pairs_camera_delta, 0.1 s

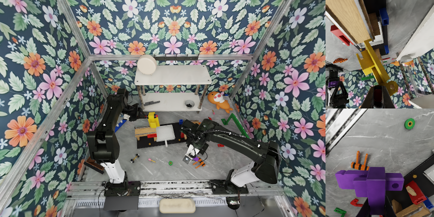R 181 238 758, 1 62 78, -77 -49 40, 17. L -118 51 842, 65 35 67, 0 -88 47, 13. Camera 908, 0 -63 -78

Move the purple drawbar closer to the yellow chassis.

R: position x=-21 y=+3 z=+0 rotation rx=+1.9 ry=-10.1 rz=-9.4 grip=-17 | L: position x=+0 y=+0 z=+0 rotation rx=+0.0 ry=+0.0 rz=+0.1 grip=-13
